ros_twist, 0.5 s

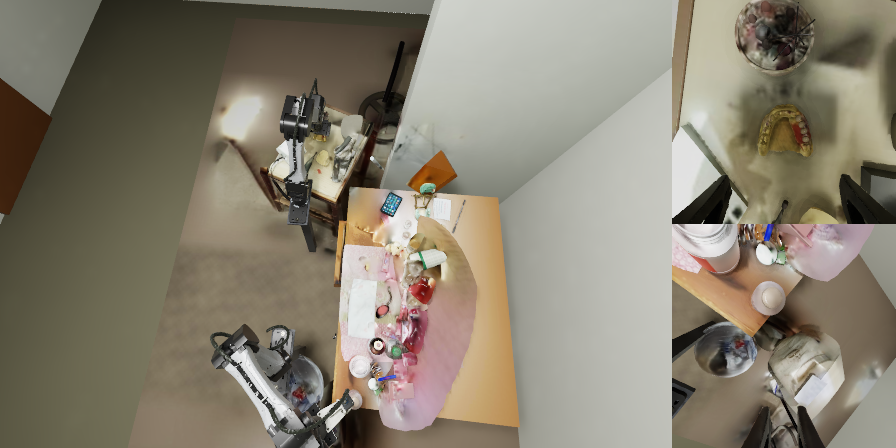R 192 -447 214, 34 -8 -94, 63 -72 29, 21. L 39 694 -40, 3 38 -93, 99 -10 -1, 79. Camera 193 -210 1236, -3 33 -94, 100 8 0

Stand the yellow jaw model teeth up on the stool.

right_twist: {linear: {x: 0.000, y: 0.000, z: 0.000}, angular: {x: 0.00, y: 0.00, z: 0.00}}
right_gripper: {position: 0.020}
left_twist: {linear: {x: -0.001, y: 0.003, z: 0.035}, angular: {x: 0.00, y: 0.00, z: 0.00}}
left_gripper: {position: 0.079}
